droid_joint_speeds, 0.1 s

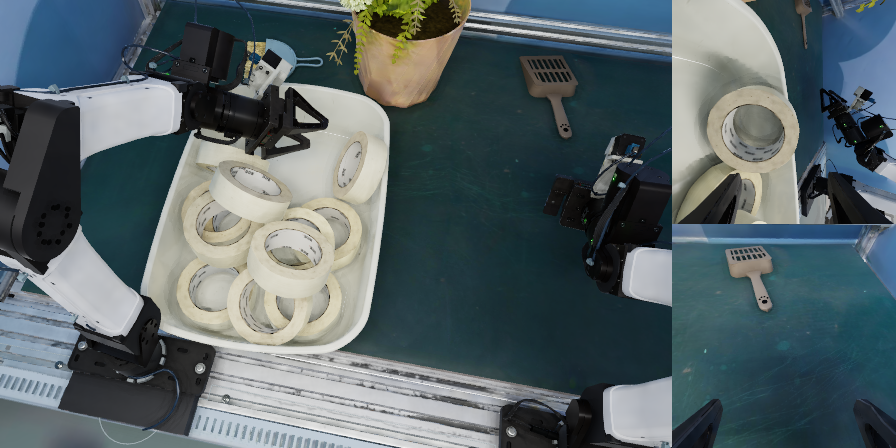R joints 2 87 25 29 9 2, 375 -321 78, 83 -13 -53, -12 -99 5, 93. L joints -7 93 53 -13 54 -33, 346 125 148, 26 -84 -47, -5 -50 87, 63. Camera -117 -1 746, 47 9 -88, 19 -98 0

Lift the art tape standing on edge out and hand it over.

[0.00, 0.00, 0.00, 0.00, 0.00, 0.00, 0.01, -0.10, 0.06, -0.01, 0.16, -0.06, -0.12, 0.34]
